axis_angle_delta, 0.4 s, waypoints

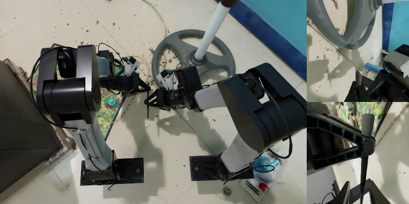R 239 52 173, 1 84 -55, -1 -55 -84, 31. L 301 59 162, -1 -84 -54, 1 -54 84, 6. Camera 52 53 846, 27 -2 -96, -4 -100 1

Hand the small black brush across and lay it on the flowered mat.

right position: -2.3 -9.5 5.7; rotation: 0.30 -0.76 0.57 0.4; gripper: 3.3
left position: -1.9 2.6 -1.5; rotation: 0.53 0.46 0.71 13.4; gripper: 0.0
